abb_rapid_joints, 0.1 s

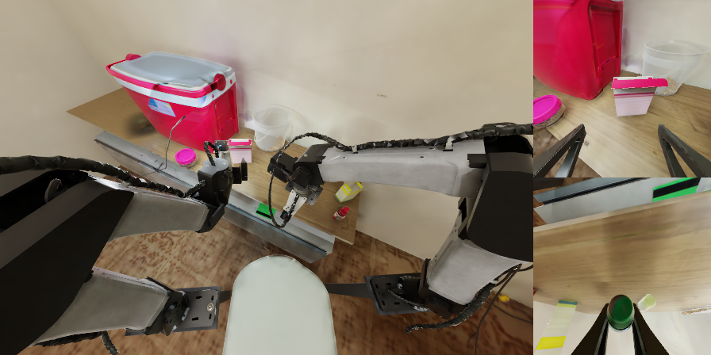R joints 49 118 83 -55 24 -91, 302 -68 38, 31 -26 -91, 64 77 0, 28. L joints -24 96 28 52 -21 -5, 405 195 108, 96 -4 -27, -5 -100 -2, 93. Camera 38 92 511, 58 -5 -81, -5 -100 3
T_ROB_R: MoveAbsJ [49.0,117.6,83.4,-55.3,24.0,-91.2], vmax, fine, tool0;
T_ROB_R: g_MoveTo 27.7;
T_ROB_L: MoveAbsJ [-23.9,96.4,27.9,51.7,-20.9,-5.2], vmax, fine, tool0;
T_ROB_L: g_MoveTo 92.9;

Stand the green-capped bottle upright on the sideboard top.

T_ROB_R: MoveAbsJ [49.0,116.8,83.2,-55.4,23.9,-91.3], vmax, fine, tool0;
T_ROB_R: g_MoveTo 23.4;
T_ROB_L: g_MoveTo 92.8;
